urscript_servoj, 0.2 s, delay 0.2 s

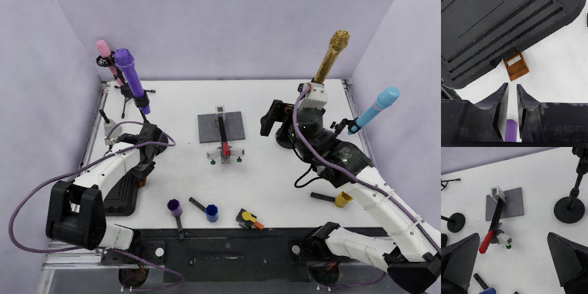R joints 37 61 69 -34 25 31, 289 -149 335, 91 16 -37, 4 -95 -31, 92. L joints -15 82 53 -57 -29 -70, 240 297 92, 19 45 -87, 84 -53 -9, 14. Camera -157 12 948, 51 1 -86, -1 -100 -1
servoj([0.6520, 1.0625, 1.2096, -0.5912, 0.4421, 0.5455]) # right
rq_move(0) # right
servoj([-0.2641, 1.4326, 0.9309, -0.9945, -0.5025, -1.2276]) # left
rq_move(217) # left

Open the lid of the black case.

servoj([-0.2971, 1.5741, 1.0242, -1.1677, -0.6565, -1.7572]) # left
